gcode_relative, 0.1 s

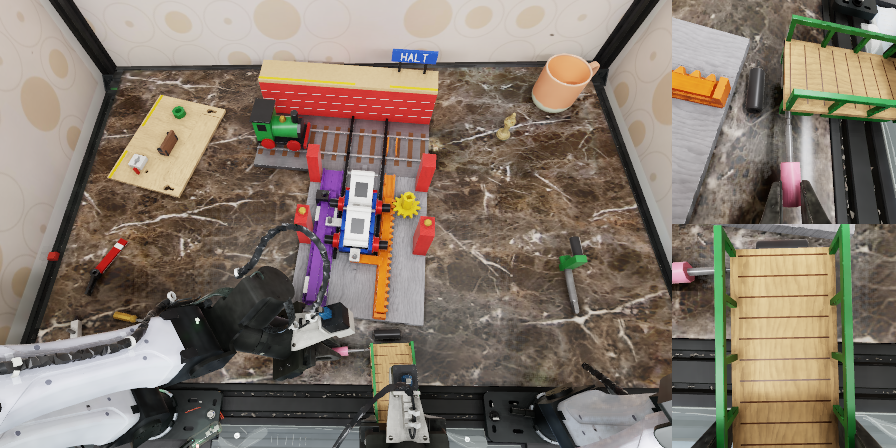R -10 -67 50, 44 1 -90, 3 -100 0, 67. L 94 31 39, -8 -73 -68, -98 -7 19, 12. Camera -3 5 702, 43 3 -90, 1 -100 -3

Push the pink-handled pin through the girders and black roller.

T1 G91 G1 X0.0 Y0.0 Z0.0 A0.0 B0.0 C0.0 S26.0
T2 G91 G1 X1.2 Y6.3 Z-0.6 A-0.1 B0.1 C0.0 S0.0
